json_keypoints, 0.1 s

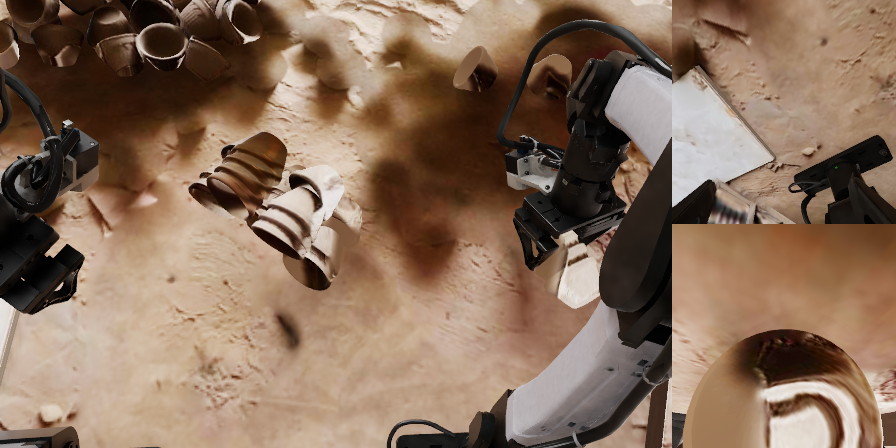R 246 -353 42, -34 -9 -94, 36 -93 -4, 71. L 194 236 170, 0 0 -100, -59 -81 0, 90. Camera 7 -12 681, 40 -8 -91, -5 -100 7
{"right": {"points": [286.5, -342.3, 154.7, 229.8, -310.1, 44.1, 262.2, -395.1, 40.2]}, "left": {"points": [194.6, 236.4, 289.9, 162.2, 191.9, 170.0, 226.6, 280.7, 169.8]}}

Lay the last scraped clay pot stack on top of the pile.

{"right": {"points": [291.7, -298.3, 208.0, 239.9, -276.2, 93.4, 291.8, -346.1, 89.6]}, "left": {"points": [194.6, 236.4, 289.8, 161.8, 191.4, 170.0, 226.9, 281.1, 169.7]}}
